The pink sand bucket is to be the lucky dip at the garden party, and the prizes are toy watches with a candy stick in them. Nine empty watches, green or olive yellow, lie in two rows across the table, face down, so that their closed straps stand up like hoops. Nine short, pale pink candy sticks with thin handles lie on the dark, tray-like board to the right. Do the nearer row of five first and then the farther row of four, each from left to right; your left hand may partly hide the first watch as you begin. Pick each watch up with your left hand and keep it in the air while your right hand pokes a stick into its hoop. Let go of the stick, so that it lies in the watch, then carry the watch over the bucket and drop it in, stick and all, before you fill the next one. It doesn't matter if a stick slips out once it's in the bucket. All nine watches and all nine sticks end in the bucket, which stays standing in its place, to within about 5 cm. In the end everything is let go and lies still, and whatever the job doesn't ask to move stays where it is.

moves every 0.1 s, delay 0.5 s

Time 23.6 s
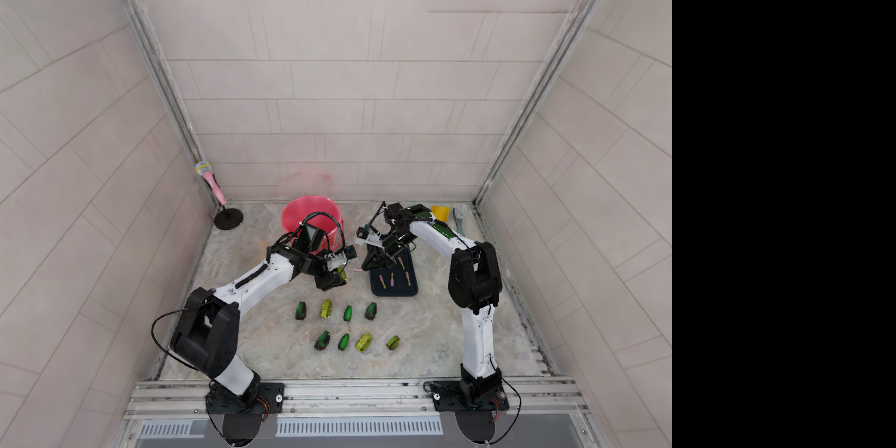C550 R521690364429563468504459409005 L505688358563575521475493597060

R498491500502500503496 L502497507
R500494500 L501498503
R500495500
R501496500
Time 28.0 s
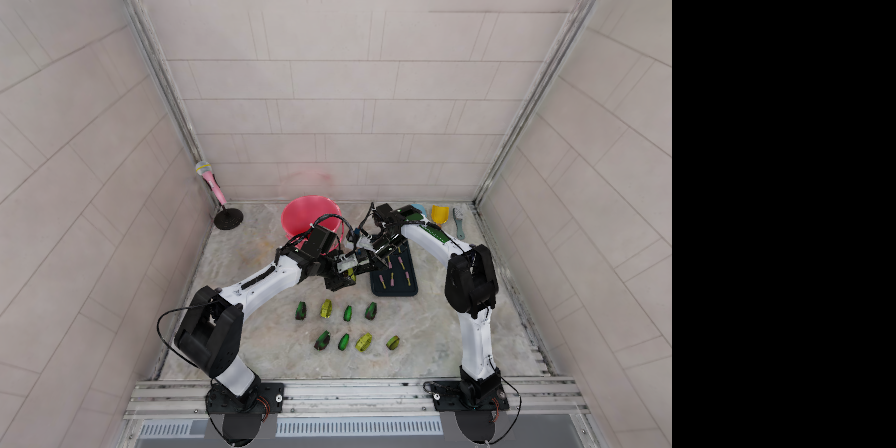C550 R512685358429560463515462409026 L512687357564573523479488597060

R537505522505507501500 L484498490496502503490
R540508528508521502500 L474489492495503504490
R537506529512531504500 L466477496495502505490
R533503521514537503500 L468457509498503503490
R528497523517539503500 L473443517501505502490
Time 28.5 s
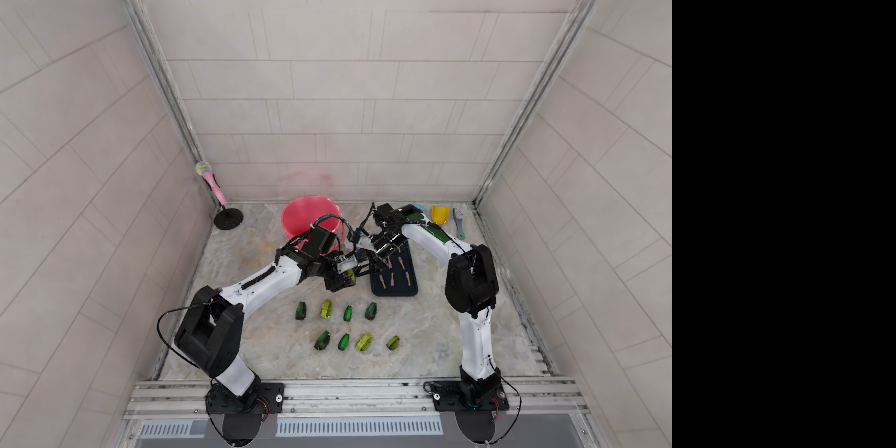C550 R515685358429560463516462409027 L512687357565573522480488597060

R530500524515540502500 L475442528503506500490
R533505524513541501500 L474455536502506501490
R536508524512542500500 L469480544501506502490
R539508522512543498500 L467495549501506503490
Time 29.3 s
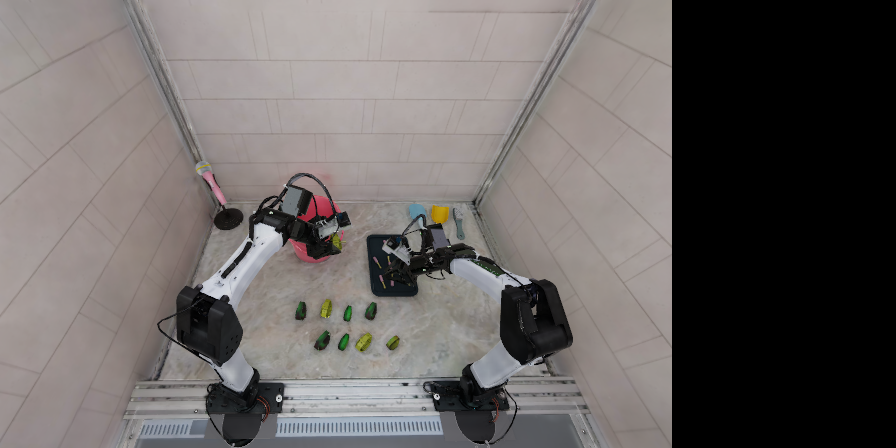C550 R542696361428566524450475417027 L497660378567569527481481596060

R544507515511543494500 L485508518
R542505512511542494500 L488509512498501501490
R538504511510537494500 L492508503497501501490
R535504508509534495500 L495507498497501501490
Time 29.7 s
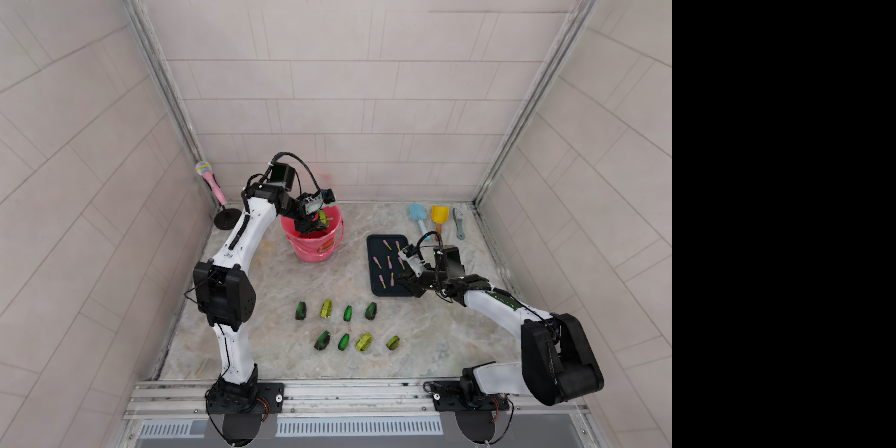C550 R555701362450568554419485443027 L488660395567568530482476595060

R528501508508527496500 L496506497497501501490
R522501506507522497500 L496505497497501501490
R513501506506515498500 L496506497497501501490
R507502504504509499500 L496506497497501501490
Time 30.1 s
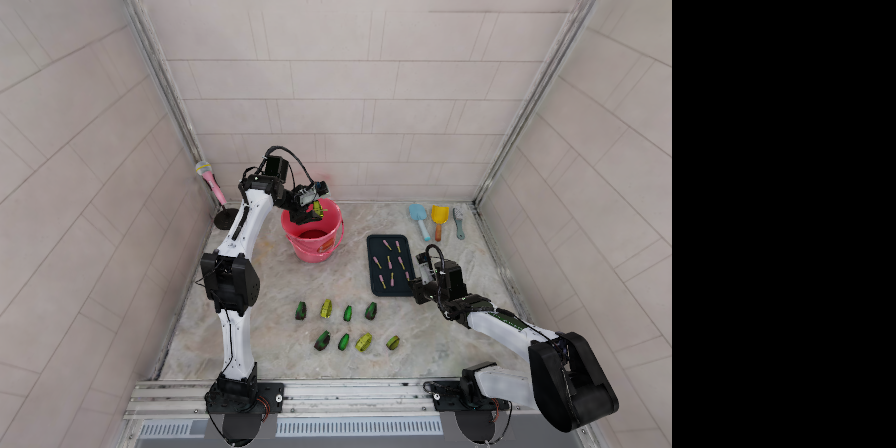C550 R566707362479569569403495475027 L486661401567568530482475595060

R504502504504505499500 L497506497497501501490
R503500504504504500500 L497505498
R502499504504503500500 L499502499
R501499504503502500500
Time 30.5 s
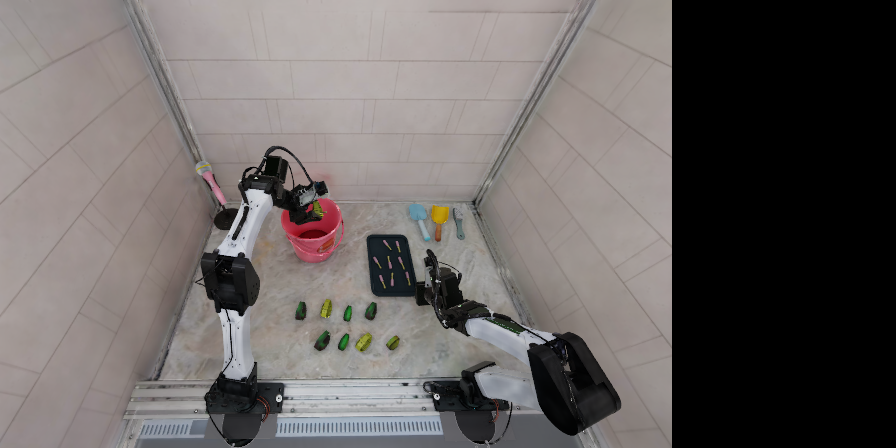C550 R572708362495568573400500493027 L486661400567568530483475595060

R501499504503501500500
R500499504503501501500
R500499504503501501500
R500499503
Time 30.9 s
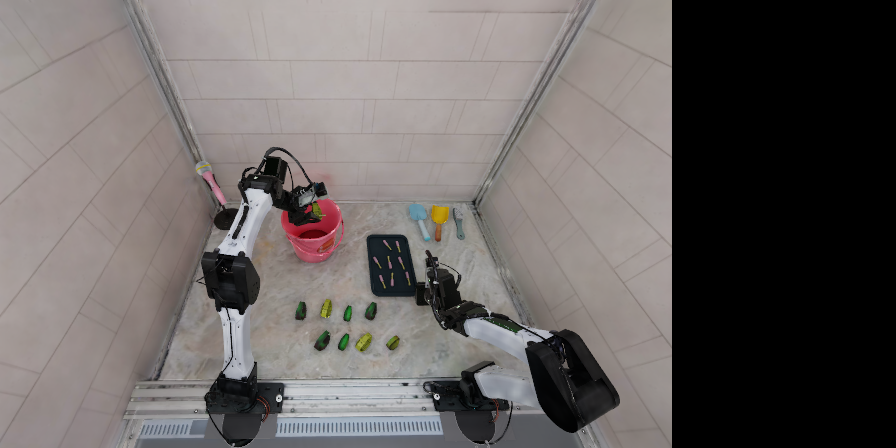C550 R572709362497568573400501496027 L485663400567569528483478596060

R500498502
hold
hold
hold
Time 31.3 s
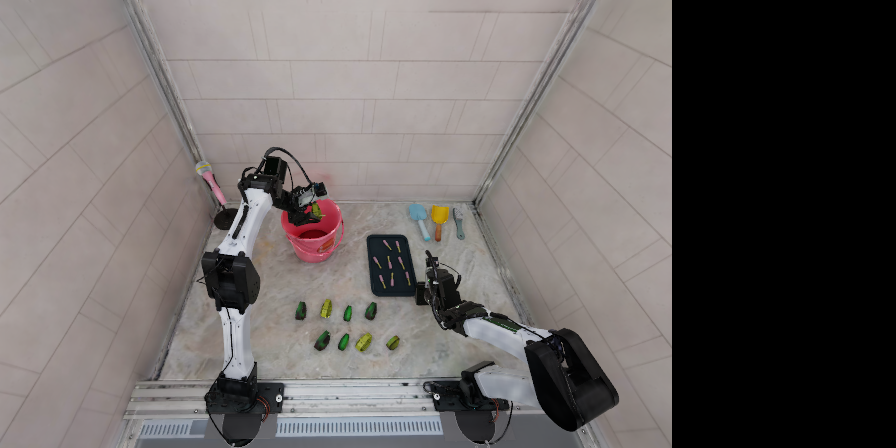C550 R572709362498567574400501496027 L485663400567569527484478596060

hold
R494499507502500500500 L500500500500500500529
R488498514503500501500 L500500500500500500529
R478502522504498501500 L500501498500500500518
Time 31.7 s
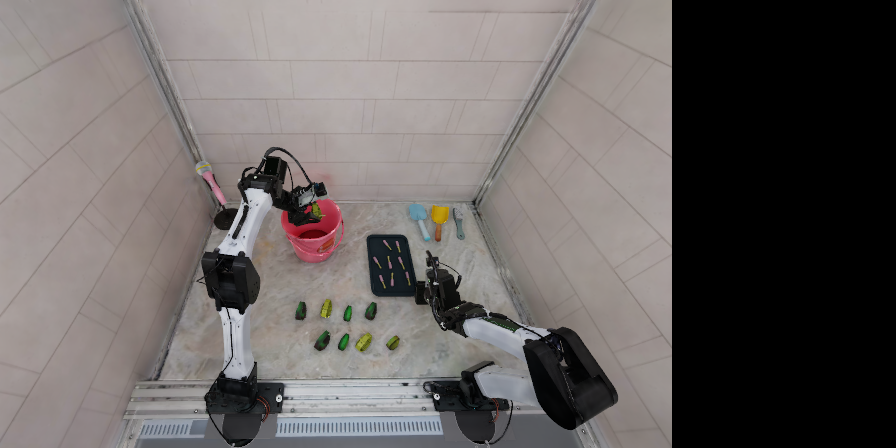C550 R572709363498566575400500497027 L485663400567569528484478596060

R471501530505497502500 L500501496499501501500
R476502528506498503500 L500501485497504502500
R484505521505499503500 L499501474494508502500
R493508511503500502500 L499499456493514503500
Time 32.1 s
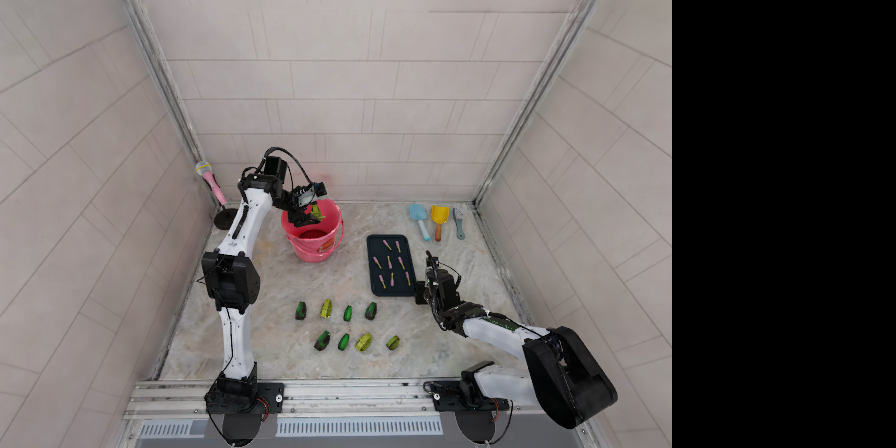C550 R571711364498566575400501496027 L485662400567569528484478596088

R497510505501500500500 L499496443493518504500
R498506503 L498496429495522505500
R499503501 L498494417497525506500
R500502500 L498500414500526506500
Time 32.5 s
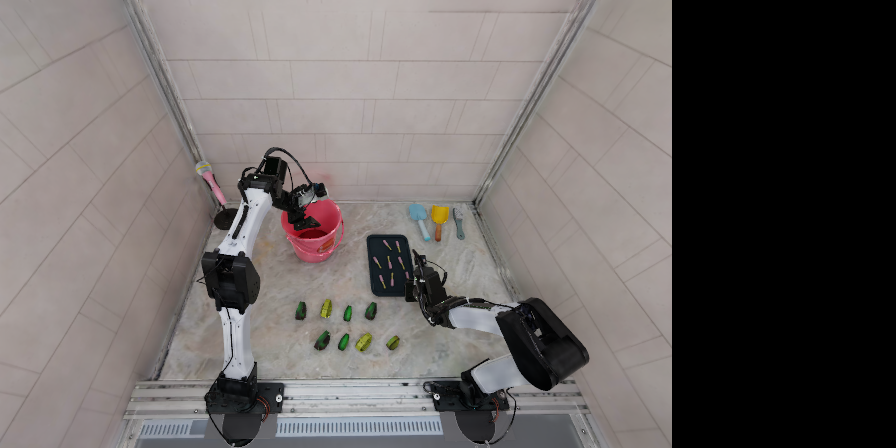C550 R565715369496566575400501494027 L485663398567570524486480597088

R500502500 L499508418501526505500
R500502499 L499526424501524506500
R500503499 L497539430500522507500
R500503499 L495547434501521507500
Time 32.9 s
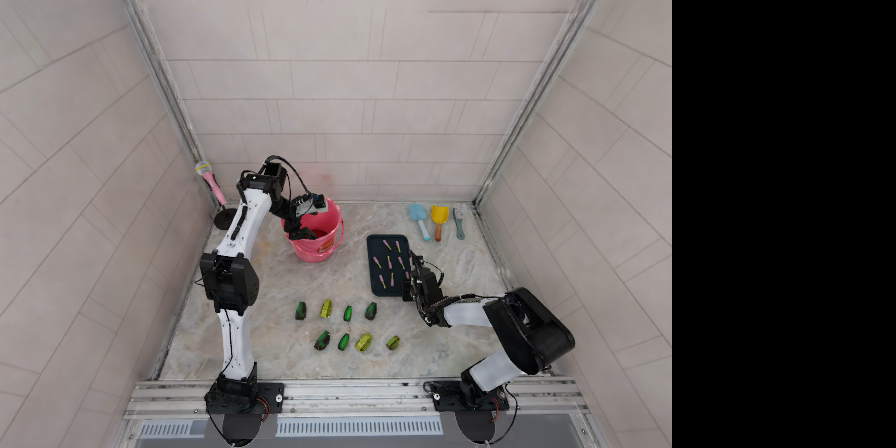C550 R564717370495565576400500494027 L483665379566575505507487599088

R500502499 L493548438502520508500
L492548440504519508500
R501502499 L493548441504519508500
L496548445504517507500
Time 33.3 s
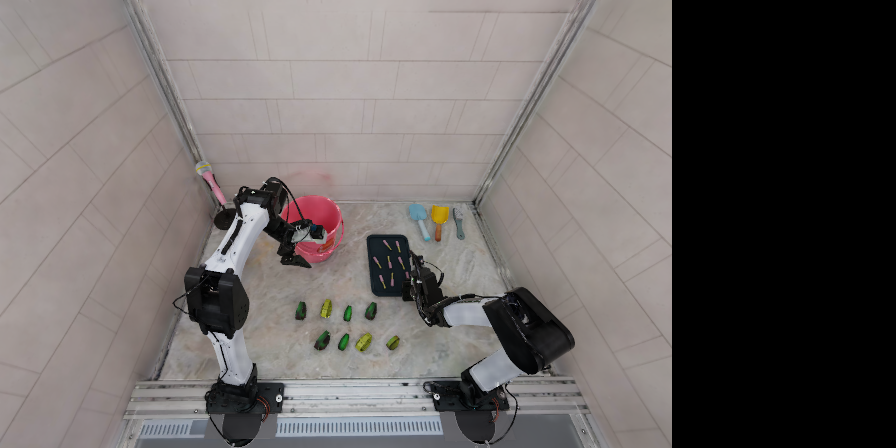C550 R564717370495565576400500494027 L484672357563577489528490596088

L499548450504515507500
L505546461503510505500
L509542472503505503500
L511536482503501502500
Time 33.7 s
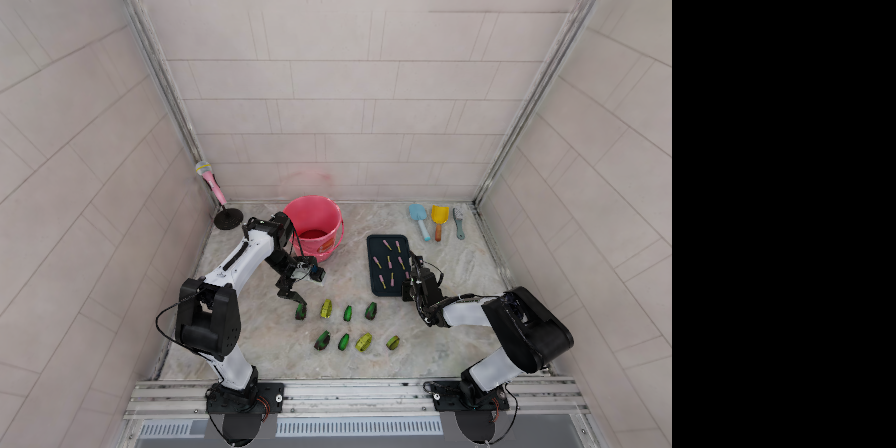C550 R564718370495565576400500494027 L483690334554580474548496588088

L511532487502499502500
L512528491501499502500
L511527493500499503500
L507524492498499504500
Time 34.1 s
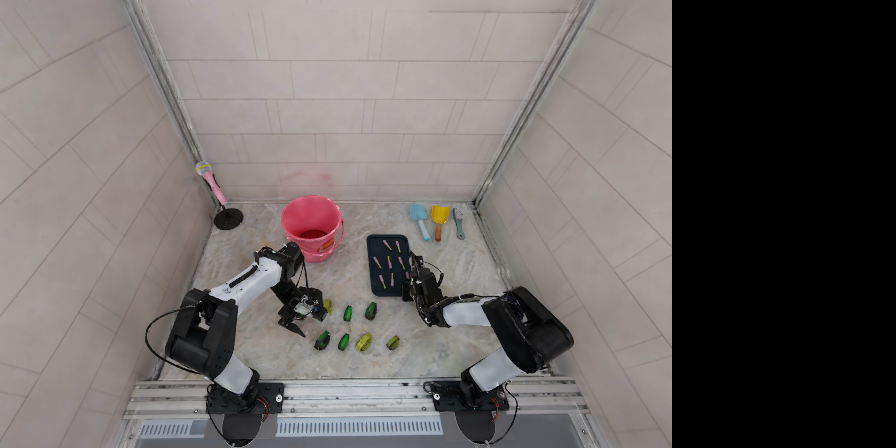C550 R564718370495565576400500494027 L485705320548581467559498581088

L503520490496499505500
L499513491497499505500
L496509491497499504500
L494506491498499504500
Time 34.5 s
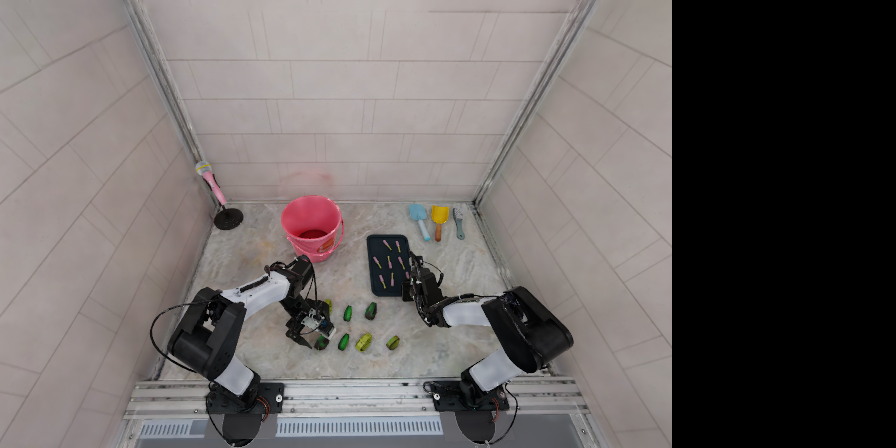C550 R564718370495565576400500494027 L490712318548582468560496580088

L493505491497499504500
L492505490497499504500
L492505489497499505500
L493504491497499504500
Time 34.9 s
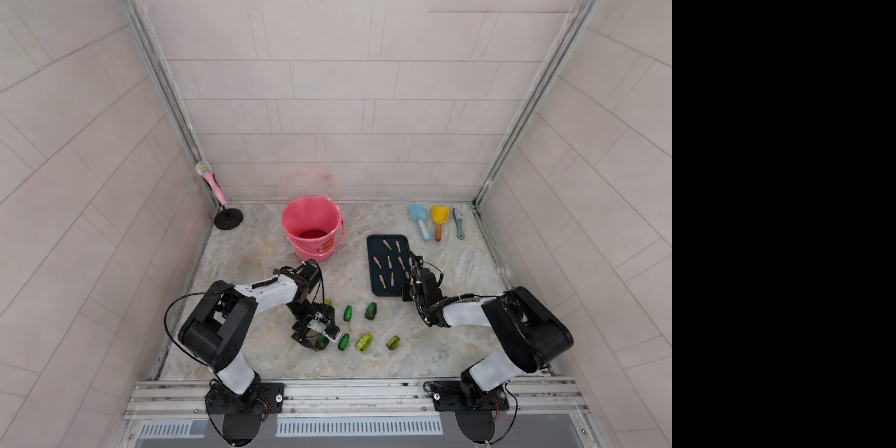C550 R564718370495565576400500494027 L492715318548582468560496580088

L495502494499500503500
L496500497
L497499498
L499498499
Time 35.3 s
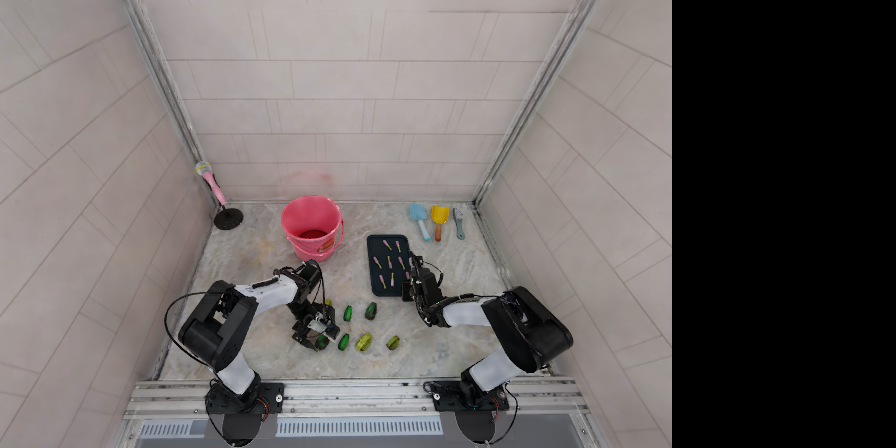C550 R564718370495565576400500494027 L491716317547582467560498580088

L500498500
hold
hold
hold
